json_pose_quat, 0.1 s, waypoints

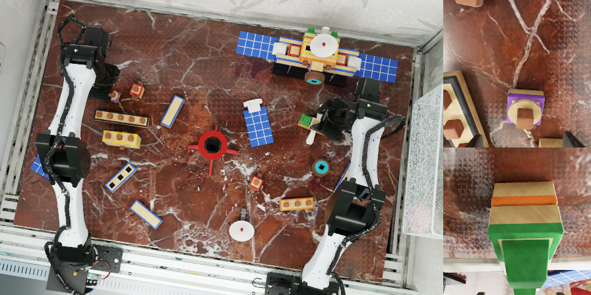R 471 -282 59, 12 48 -87, -97 26 1, 47. L 467 319 56, -4 -2 -100, 99 -12 -4, 53. Camera 126 -62 1361, 17 3 -98, 15 -99 0
{"right": {"position": [0.471, -0.282, 0.059], "rotation": [0.200, -0.587, 0.768, 0.162], "gripper": 0.047}, "left": {"position": [0.467, 0.319, 0.056], "rotation": [0.006, -0.747, -0.664, 0.019], "gripper": 0.053}}

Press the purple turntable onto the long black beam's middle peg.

{"right": {"position": [0.469, -0.280, 0.074], "rotation": [0.204, -0.595, 0.761, 0.159], "gripper": 0.048}, "left": {"position": [0.470, 0.316, 0.068], "rotation": [0.003, -0.753, -0.658, 0.001], "gripper": 0.054}}
